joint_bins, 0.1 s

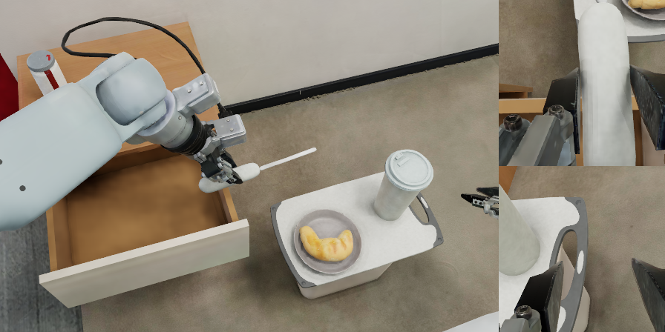R joints -148 29 91 108 78 -18 -20, 369 -501 317, 73 22 -65, 11 -97 -21, 44. L joints -48 -66 90 -80 -69 29 50, 517 -52 414, -3 -47 -88, -100 4 2, 30. Camera 92 77 1134, 51 -18 -84, -34 -94 0

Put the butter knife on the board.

129 127 126 128 128 128 129 110 128 126 127 128 127 129 127 43
